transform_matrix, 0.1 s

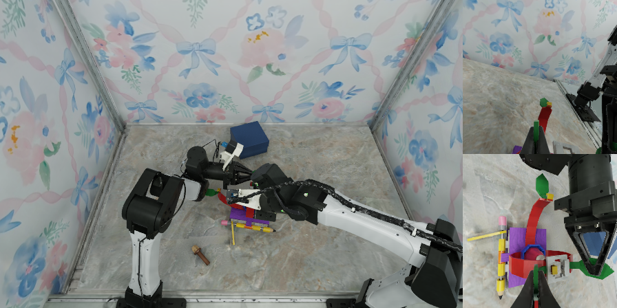R 260 13 180, 45 41 -80, 89 -14 43, 3. L 349 3 180, -17 -99 3, -93 17 34, 3. Camera -119 70 881, 62 0 -78, 0 -100 0
right matrix: -0.062 0.893 0.446 0.260 0.901 -0.142 0.410 0.013 0.430 0.427 -0.796 0.180; gripper: 0.003
left matrix: 0.339 -0.926 -0.167 0.349 -0.025 0.168 -0.985 0.003 0.941 0.338 0.034 0.180; gripper: 0.003

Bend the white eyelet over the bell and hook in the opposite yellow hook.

right matrix: -0.041 0.914 0.404 0.254 0.898 -0.144 0.416 0.014 0.438 0.380 -0.815 0.183; gripper: 0.000
left gripper: 0.000
